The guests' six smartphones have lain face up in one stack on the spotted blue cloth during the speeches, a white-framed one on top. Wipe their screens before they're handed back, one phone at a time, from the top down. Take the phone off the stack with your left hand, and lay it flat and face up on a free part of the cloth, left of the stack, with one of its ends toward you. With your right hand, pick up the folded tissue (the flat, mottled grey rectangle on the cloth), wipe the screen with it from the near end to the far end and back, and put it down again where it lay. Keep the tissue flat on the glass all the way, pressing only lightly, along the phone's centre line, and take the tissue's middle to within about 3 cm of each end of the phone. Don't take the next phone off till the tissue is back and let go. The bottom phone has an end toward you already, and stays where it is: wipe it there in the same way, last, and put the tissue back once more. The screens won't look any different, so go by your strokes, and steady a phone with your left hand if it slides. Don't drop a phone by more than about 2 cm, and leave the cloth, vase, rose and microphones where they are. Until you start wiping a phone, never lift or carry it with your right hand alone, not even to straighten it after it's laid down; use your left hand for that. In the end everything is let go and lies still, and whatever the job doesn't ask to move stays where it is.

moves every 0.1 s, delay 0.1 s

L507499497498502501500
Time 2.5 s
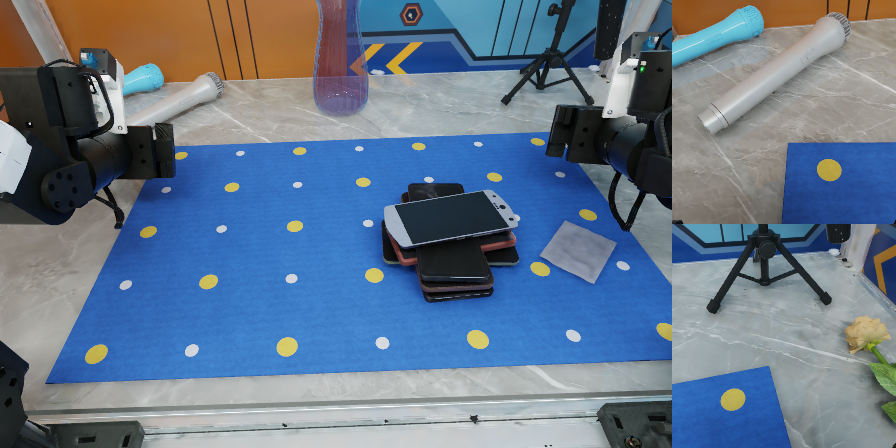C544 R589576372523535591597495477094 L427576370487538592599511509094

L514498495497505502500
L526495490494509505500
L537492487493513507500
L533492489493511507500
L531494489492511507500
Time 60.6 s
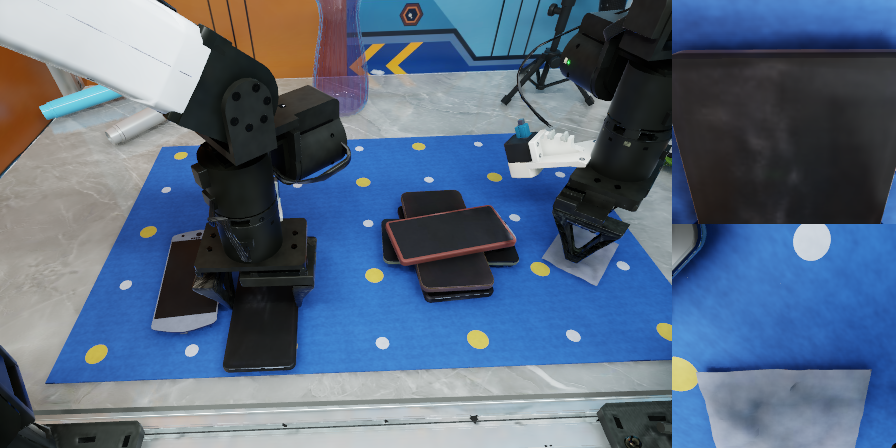C544 R573588330504600496567500575093 L478595312499600498600501502073

L503497503
L502498502
hold
hold
hold
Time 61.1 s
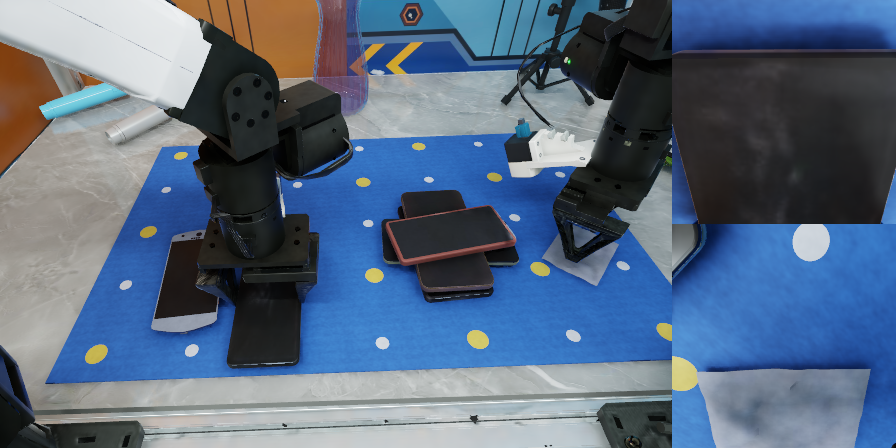C544 R573588330504600496567500575093 L479594313500600499600500502073

L499500500500500500514
L499500500500500500508
L499500500500500500505
hold
hold
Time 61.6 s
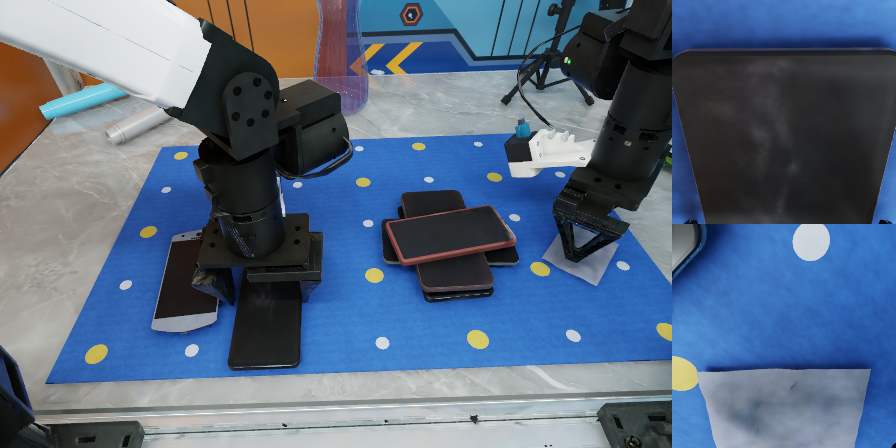C544 R573588330504600496567500575093 L479594313500600499600500502081

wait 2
R501506499 L499492499
R502511499 L499483499
R502513499 L499472499
R501512503501499500500 L499467499
R501511506 L497470497
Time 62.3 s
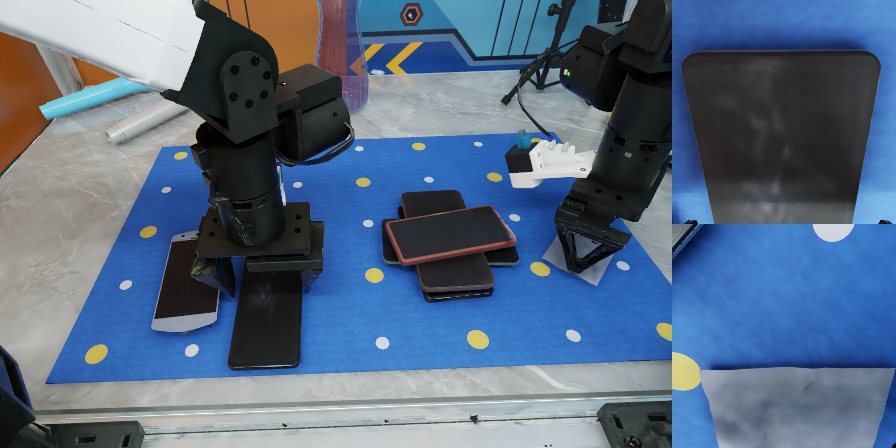C544 R573591327504600494567501575093 L481588314502600501600498502081

R501510506 L494476494
R501509505 L492485493498500503500
R501509504 L493487494498500503500
R501509504501498500500 L494488495
R501510503 L496487496
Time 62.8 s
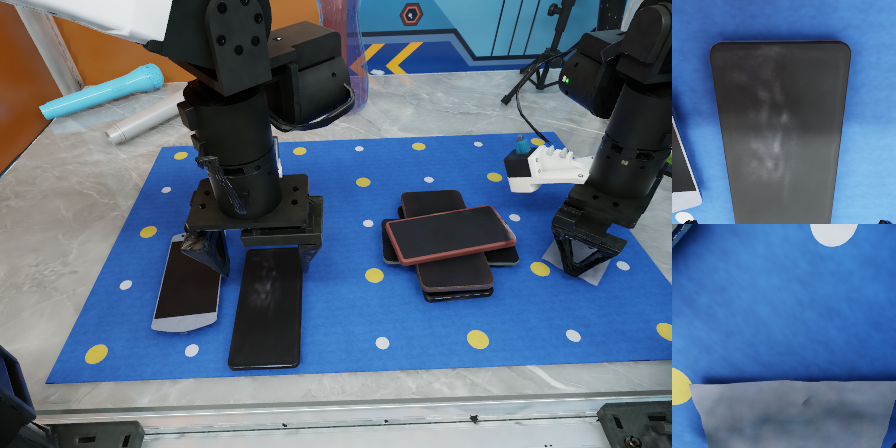C544 R573593328504600496567501575093 L480581314500600499600500502081

R501509503 L497486497
R501509504 L497486497
R501509504 L497487497
R502509503 L496489497
R501507503 L496492496
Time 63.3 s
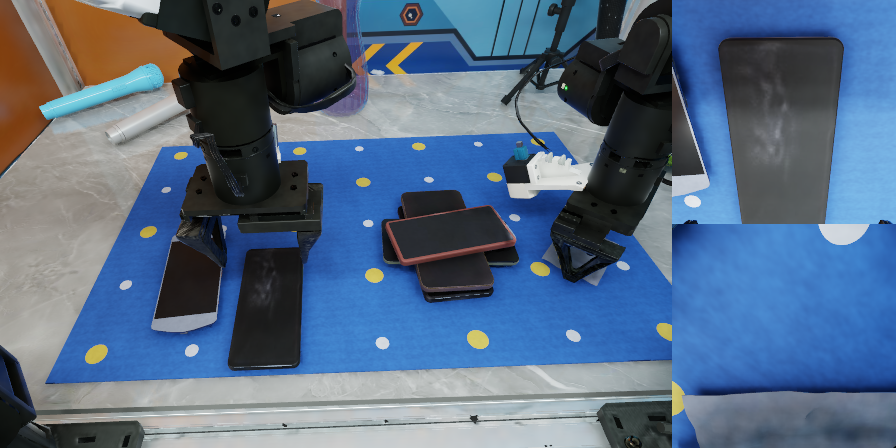C544 R574594327504600496566500575093 L480578314500600499600500502081

R501506504 L497494497
R501506504 L498495497
R501506503 L498495498
R501505503 L498496498
R501504502 L498496498
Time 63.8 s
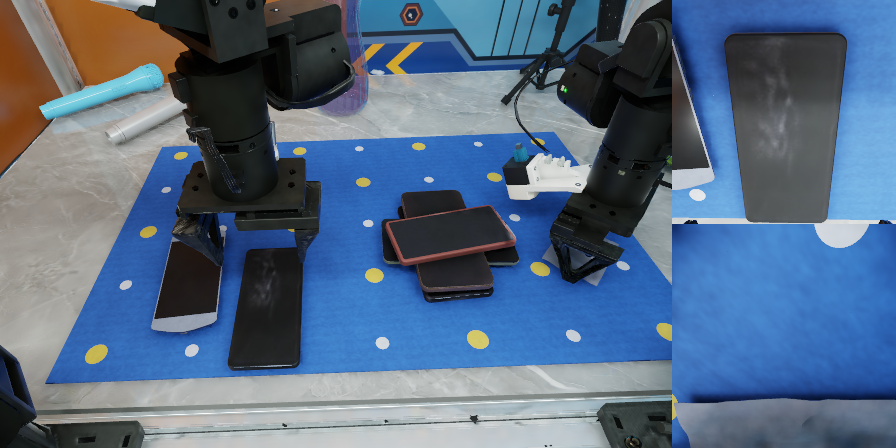C544 R574595328504600496566500575093 L479577313500600499600500502081

R500502502 L499497499
R500502502 L500498499
R500502502
R500501501
hold
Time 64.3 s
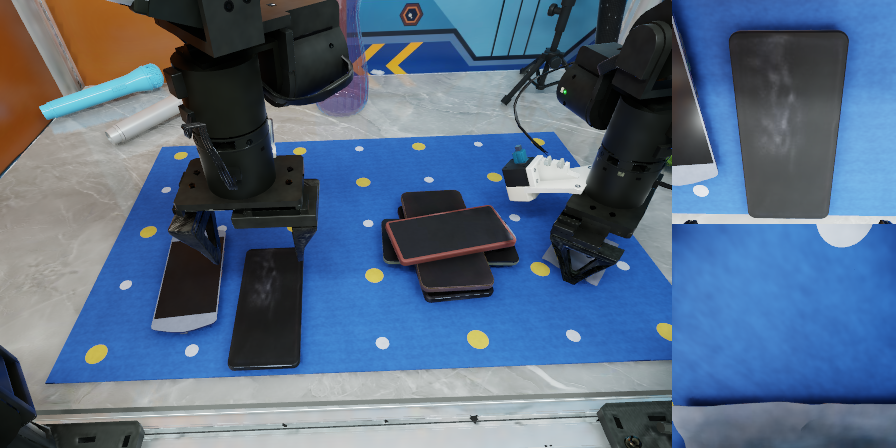C544 R574596328504600496565500576093 L479576313499600499600501502081

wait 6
R500501501499500500477
R500501501499500500477
R500501500500500500487
R500501500500500500492
R500501500500500500492
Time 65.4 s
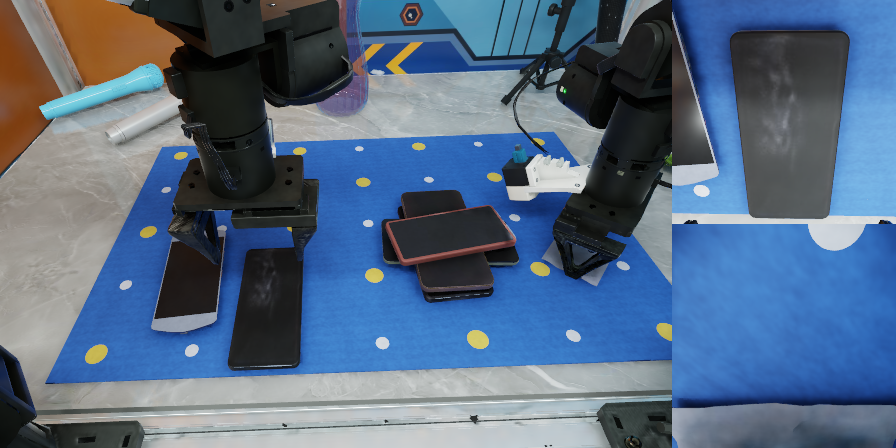C544 R574596328505600496565500576078 L479576313499600499600501502081

R500501499500500500492
R500490499 L491499505501502500500
R500478499 L483499511501504499500
R500463500 L472498517502508499500
R499450500 L464501520501511501500
R499444499 L462503519501514501500
R486455490499504500490 L462504519501517502500
R474469481497507500490 L461503519501518501500
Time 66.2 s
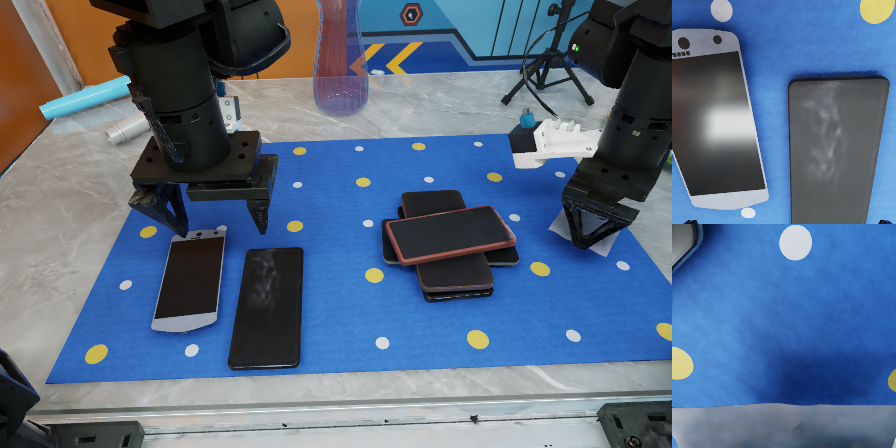C544 R573582331504600499565498576078 L466574322501600503600499498081

R463478476496510500490 L461502520501519501500
R473482481498510501490 L473504512500516501500
R471483486500513502490 L475504512500516501500
R466485486501515502490 L473504514500517500500
R456486485501516502490 L466503519500517500500
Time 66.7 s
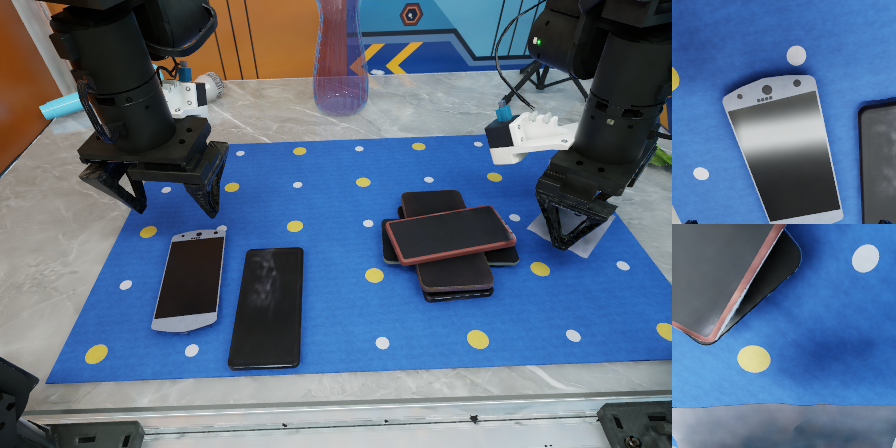C544 R562580324506600495570500571078 L452573329501600504599500484081

R466487488501514502490 L475503515500514499500
R468489489500516502490 L479502517501516499500
R465491487500516502490 L478501521501516498500
R457491485500516502490 L471501527502516498500
R466491488500514502490 L479502521502513498500
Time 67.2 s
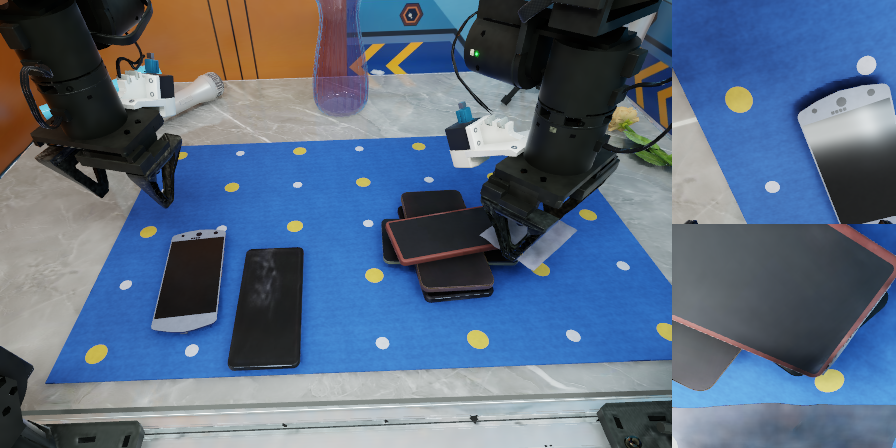C544 R547579319505600495578500563078 L438572335500600505597502474081

R467490490500516502490 L487503517501514498500
R463490489501516502490 L491503516501513497500
R456490486501516502490 L488502518501512497500
R465491489501513503490 L490503515501509497500
R466491490501515503490 L497503510501507497500
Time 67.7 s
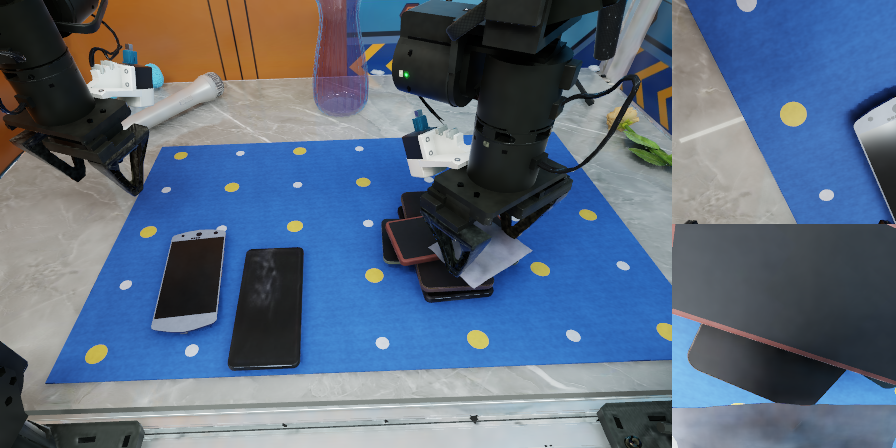C544 R533579313504600494585500553078 L430572340500600506593503465081

R463491490501516503490 L504504507501506497500
R454490488501516503490 L505504506500504497500
R464490490501513503490 L505504506500503497500
R465490490501514503490 L505504506500503497500
R463490489501515502490 L504504506501502497500
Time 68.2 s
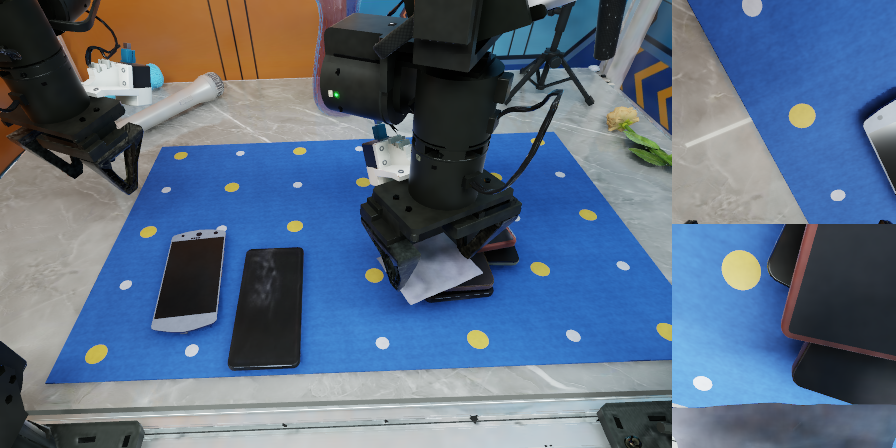C544 R521579309502600493591501541078 L431573340501600506592502461081

R455491487501515502490 L503502504
R466491488500512502490 L501500503
R468491488500513502490
R465490487500514502490
R457490485500515502490
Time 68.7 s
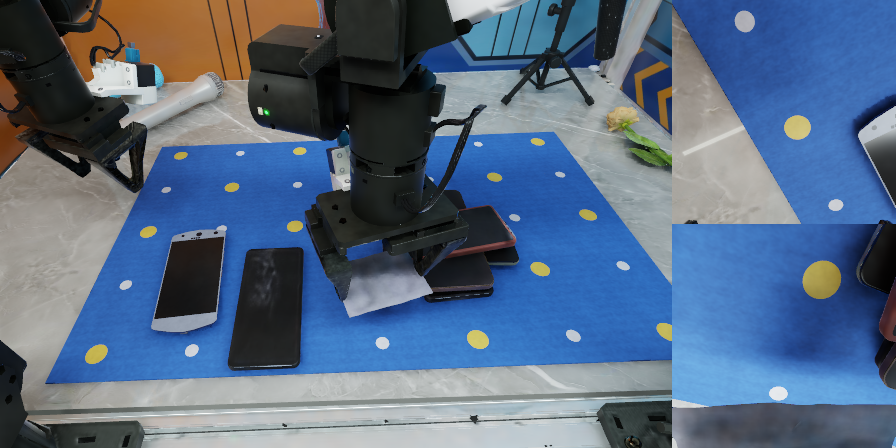C544 R506579306500600494596502529078 L431573342503600507591500460081

R468491486500511501490
R471491486499513500490
R469490486499514500490
R460490484499515500490
R471491484499511500490
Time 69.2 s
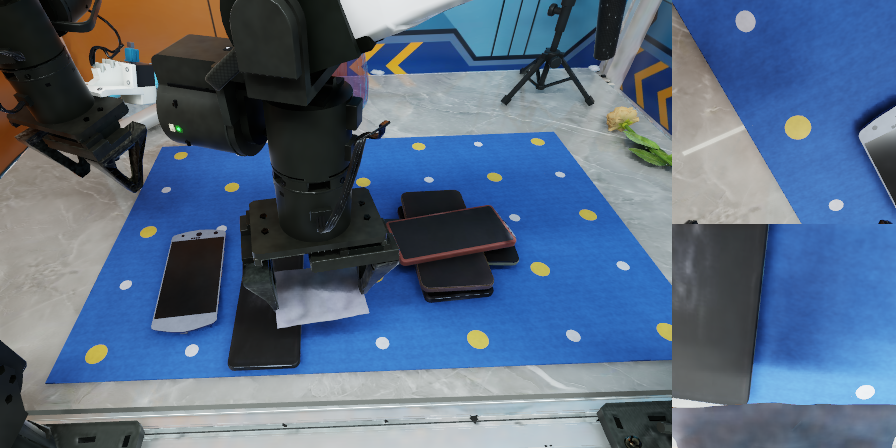C544 R490579301497600494598504517078 L431573342503600507592500460081

R477498485499510499490
R484503488499510499490
R481505489500510499490
R481505489500508500490
R483499492501506502490
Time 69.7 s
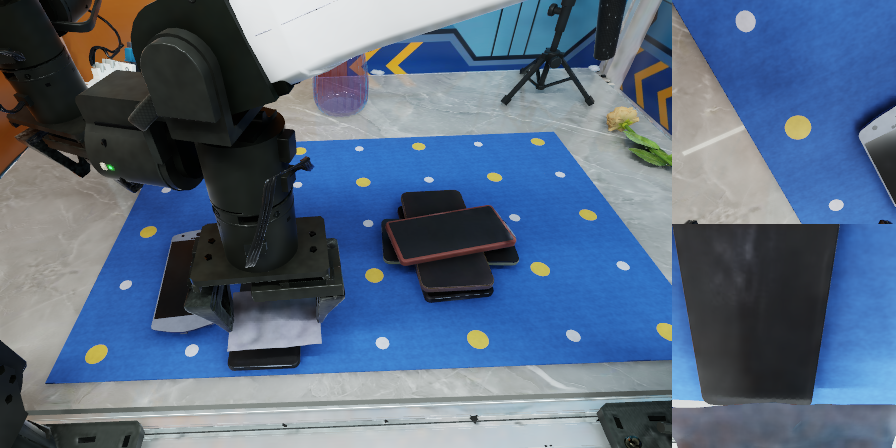C544 R483583297499600493600501508078 L431573342503600507592500460081

R488499495501505502490
R492499497501504502490
R494501497501502502490
R495503497
R498504496
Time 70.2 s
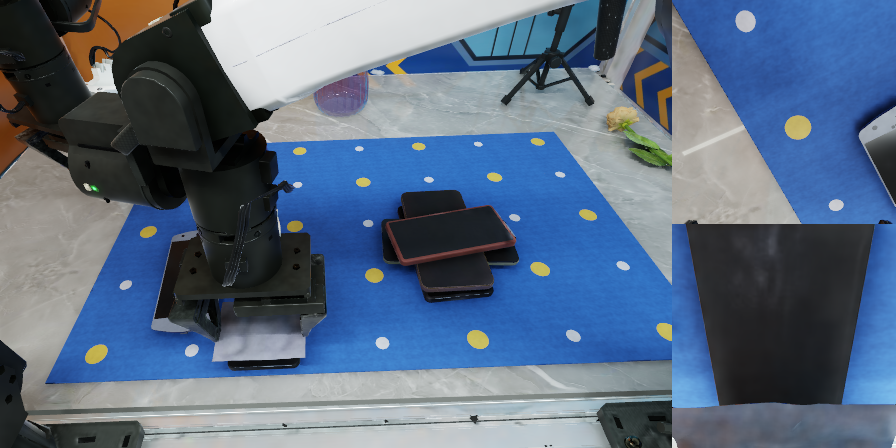C544 R480585297497600494600503505078 L431573342503600507592500460081

R500507496
R500507495
R500504496
R500501496
R500499495
